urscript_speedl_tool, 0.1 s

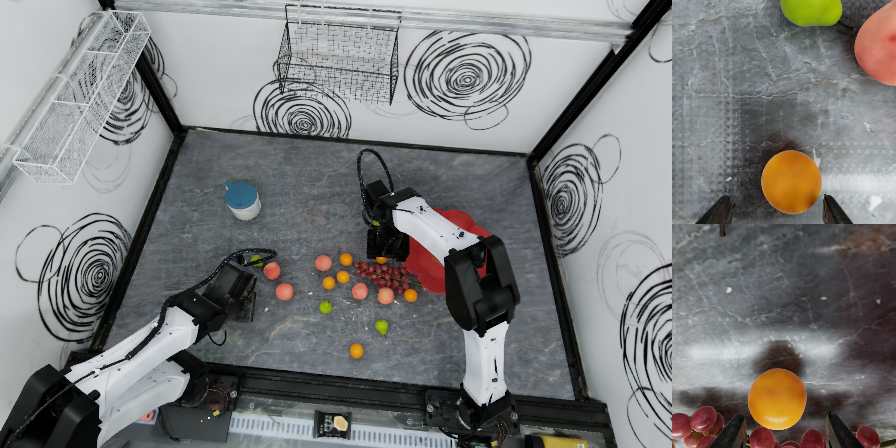R 142 858 368, 3 100 -6, 100 -3 -9, 45. L -222 865 249, 0 93 37, 100 3 -9, 53. Camera 896, 2 88 48, 100 -2 0

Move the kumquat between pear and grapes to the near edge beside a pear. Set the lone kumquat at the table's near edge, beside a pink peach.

speedl(in_tool([0.002, 0.000, 0.024, -0.03, 0.02, 0.00]), a=5) # right
rq_move(141) # right
speedl(in_tool([-0.008, 0.001, 0.025, 0.00, -0.05, 0.01]), a=5) # left
rq_move(120) # left
